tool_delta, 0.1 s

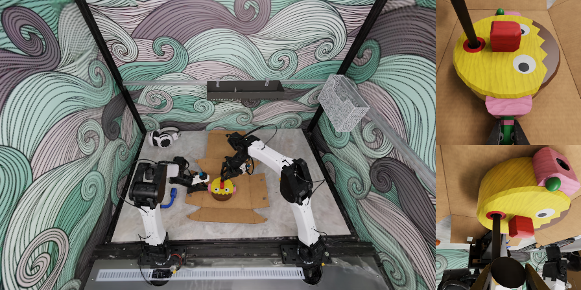R 24 776 455, -55 80 -24, 36 -3 -93, 32. L -73 864 433, 81 59 -6, -6 -2 -100, 11. Camera 890, -1 76 65, 100 1 0

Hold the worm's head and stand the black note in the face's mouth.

R502501501499496499468 L500500500500500500489
